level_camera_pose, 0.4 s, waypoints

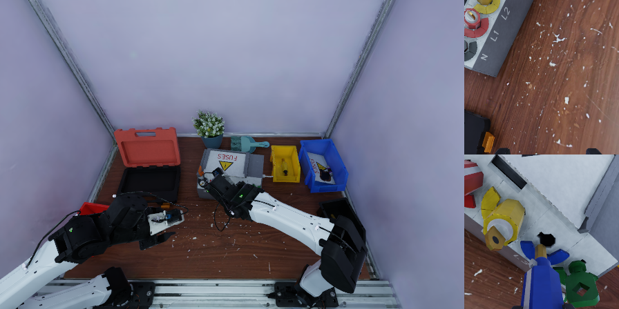R 15 700 410, 8 72 69, 80 -46 39, 26. L -196 646 264, 50 76 41, 30 29 -91, 48. Camera 877, -1 77 64, 100 1 0
R504675352508572569580454539026 L451662316550576541530529409048

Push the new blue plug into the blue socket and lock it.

R505675353511570570579451537014 L451662316549577541530529409049
